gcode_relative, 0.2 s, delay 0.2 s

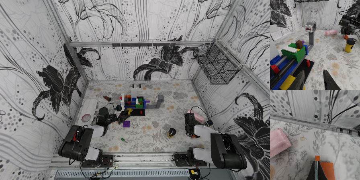R 186 -445 39, 16 -78 -60, -98 -21 2, 4. L 275 108 149, 38 -91 -16, -92 -38 0, 33. Camera -129 58 895, 64 0 -77, -1 -100 -1

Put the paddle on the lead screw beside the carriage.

T1 G91 G1 X7.0 Y7.4 Z21.5 A-0.2 B0.1 C1.6 S0.0
T2 G91 G1 X7.5 Y17.2 Z4.6 A0.0 B0.1 C2.5 S33.8
